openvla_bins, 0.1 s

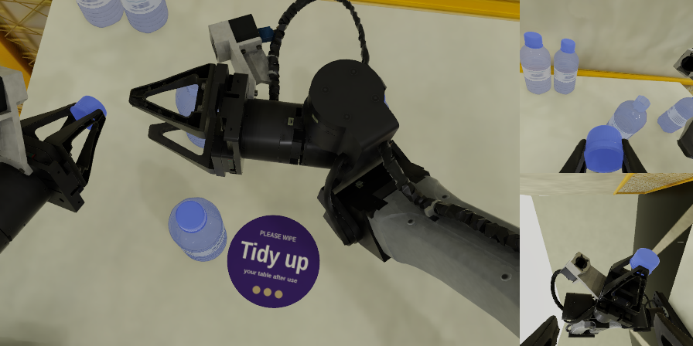R -101 -53 504, -99 -12 4, 0 30 95, 80. L -184 -57 557, 46 -72 52, 88 26 -40, 30. Camera 701, 0 -29 -96

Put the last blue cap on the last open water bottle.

128 128 128 128 128 128 218 128 130 127 146 123 135 0
